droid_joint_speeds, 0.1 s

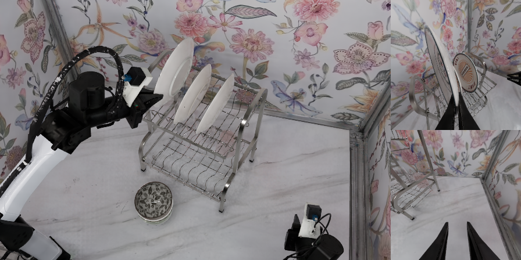R joints -35 34 24 -19 -36 -18, 252 -355 186, 92 9 -38, 10 -100 -1, 32. L joints -28 83 105 -35 18 11, 352 68 474, 70 -68 -22, -72 -69 -13, 5. Camera -251 -175 1204, 58 14 -80, 24 -97 0

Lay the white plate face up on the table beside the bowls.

[0.00, 0.00, 0.00, 0.00, 0.00, 0.00, 0.65, -0.09, -0.28, -0.21, -0.05, -0.10, -0.01, 1.00]
